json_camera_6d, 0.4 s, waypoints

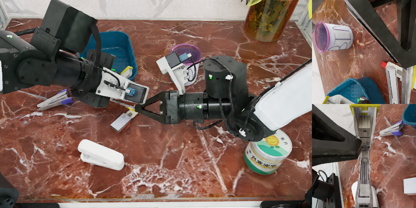R -30 8 574, -96 3 27, 27 -2 96, 17. L -74 -41 571, 52 10 85, -31 95 8, 0. Camera 571, 2 -65 -76
{"right": {"position": [-0.030, 0.008, 0.574], "rotation": [-0.033, -0.999, -0.015, 0.274, -0.024, 0.961], "gripper": 0.017}, "left": {"position": [-0.074, -0.041, 0.571], "rotation": [0.799, 0.300, -0.521, -0.306, 0.949, 0.077], "gripper": 0.000}}

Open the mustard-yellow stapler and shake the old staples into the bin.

{"right": {"position": [-0.032, 0.010, 0.570], "rotation": [-0.038, -0.999, -0.023, 0.250, -0.031, 0.968], "gripper": 0.000}, "left": {"position": [-0.115, -0.079, 0.575], "rotation": [0.776, 0.329, -0.538, -0.339, 0.937, 0.084], "gripper": 0.000}}
